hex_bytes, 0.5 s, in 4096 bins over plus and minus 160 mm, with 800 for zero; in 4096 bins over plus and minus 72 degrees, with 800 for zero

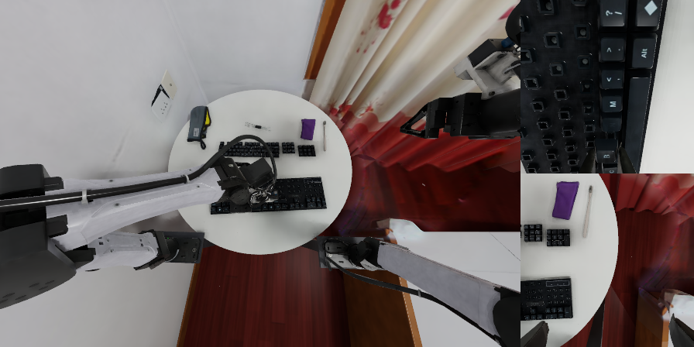R 355 257 209, 0 89 46, 100 1 -1, 92. L -64 528 112, 2 100 2, 5 2 -100, 16. Camera 573, -1 92 38, 100 1 0

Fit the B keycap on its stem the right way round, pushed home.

8008008008008008000007E78108657E27D0800E4D
